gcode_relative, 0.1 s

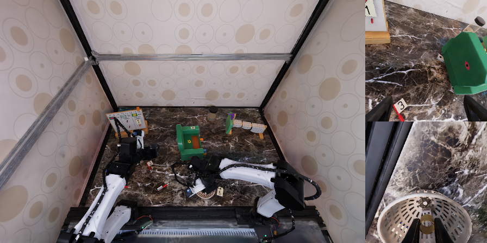R 121 -50 61, -4 7 -100, 87 49 0, 18. L 287 228 175, 74 -31 -60, -12 -93 34, 95. Camera -123 63 884, 64 -1 -77, -1 -100 1

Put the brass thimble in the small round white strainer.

T1 G91 G1 X-0.6 Y-2.1 Z-5.5 A-0.6 B0.3 C-0.1 S0.0
